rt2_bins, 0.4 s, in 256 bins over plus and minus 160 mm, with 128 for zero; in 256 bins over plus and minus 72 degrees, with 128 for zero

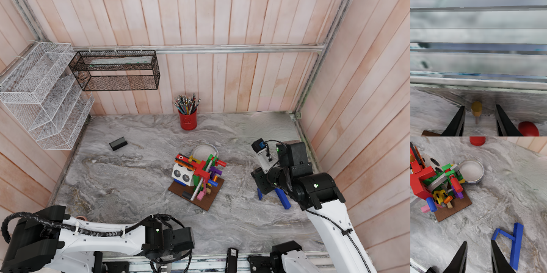R 234 -229 241, 59 32 -74, 49 -87 1, 26. L 71 64 20, 17 -7 -98, 1 100 -7, 35. Camera -115 -55 858, 63 -1 -77, -3 -100 -1

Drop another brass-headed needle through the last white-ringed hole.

0 128 128 128 128 128 128 192 128 128 129 128 128 128 171
